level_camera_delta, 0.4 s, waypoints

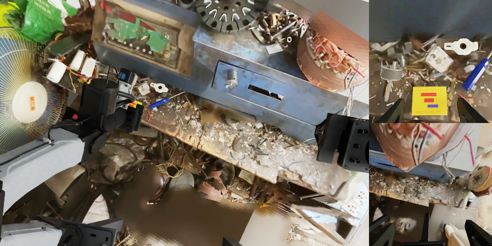R 261 403 97, 7 90 43, 99 1 -17, 92. L -149 678 253, 22 78 58, 93 0 -36, 69. Camera 708, 0 96 29, 100 0 0

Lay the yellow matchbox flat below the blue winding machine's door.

R500500500 L500513503495500501499
